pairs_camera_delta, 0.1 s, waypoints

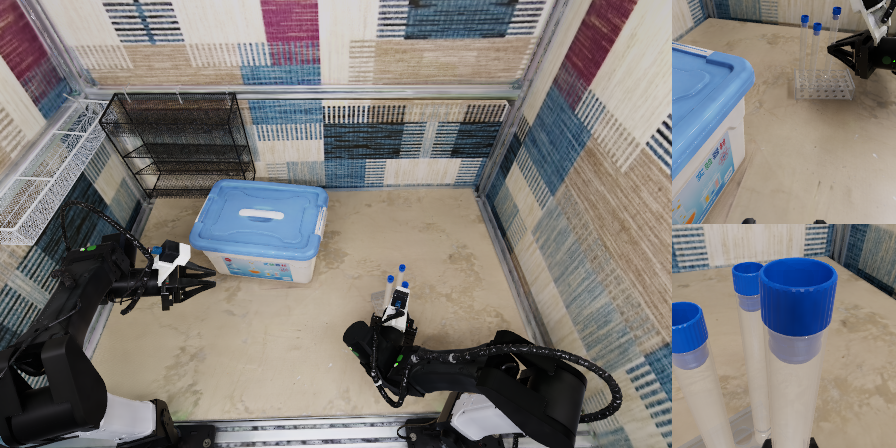R 155 191 846, 37 -56 74, 93 25 -27, 13. L -268 116 745, 92 1 39, 26 74 -62, 25. Camera 886, 0 -63 -77

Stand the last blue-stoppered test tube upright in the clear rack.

R: position x=+1 y=+4 z=+6 rotation rx=+1.1 ry=-0.2 rz=+1.1 grip=-13 | L: position x=+0 y=-1 z=+0 rotation rx=+0.0 ry=+0.0 rz=+0.1 grip=+1
